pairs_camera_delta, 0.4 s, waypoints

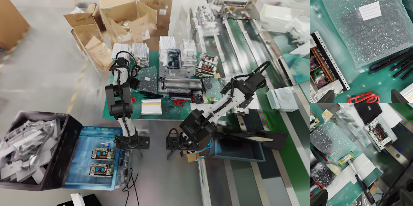R 437 -38 779, 37 3 93, 72 62 -30, 94. L -142 -126 977, 23 17 96, 84 46 -29, 72. Camera 905, 2 -46 -89

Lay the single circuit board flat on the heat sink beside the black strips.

R: rotation rx=+0.1 ry=+0.0 rz=+0.0 grip=+1 | L: position x=-67 y=-36 z=+21 rotation rx=-8.1 ry=-18.5 rz=-20.3 grip=+10
